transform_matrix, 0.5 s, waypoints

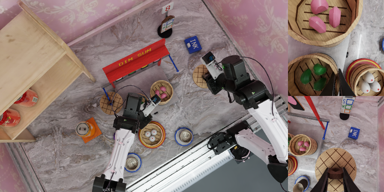R 275 -302 219, 56 7 -83, 13 -99 0, 30. L 289 -31 72, 6 -46 -89, -99 -17 2, 8. Camera 186 39 1144, 15 -9 -98, -51 -86 0
right matrix: 0.820 0.134 0.557 0.275 0.112 -0.991 0.074 -0.302 0.562 0.001 -0.827 0.219; gripper: 0.030
left matrix: 0.158 -0.986 0.059 0.289 -0.874 -0.168 -0.456 -0.031 0.460 0.021 -0.888 0.072; gripper: 0.008

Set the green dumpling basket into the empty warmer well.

right matrix: 0.821 0.135 0.555 0.275 0.112 -0.991 0.075 -0.302 0.560 0.000 -0.828 0.219; gripper: 0.016
left matrix: 0.152 -0.987 0.058 0.289 -0.878 -0.161 -0.450 -0.031 0.454 0.018 -0.891 0.064; gripper: 0.000
